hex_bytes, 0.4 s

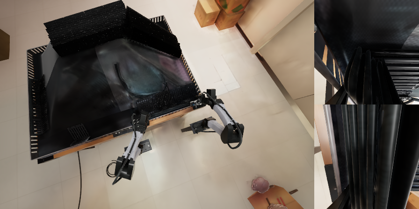R 362 999 336, -35 85 38, -29 -49 82, 50. L -100 995 174, 2 86 51, -28 -49 83, 52. Camera 1072, 0 96 28, 100 0 0

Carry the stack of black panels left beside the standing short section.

88B83F58A7448097D2ED57B285658973B7F4853DF4
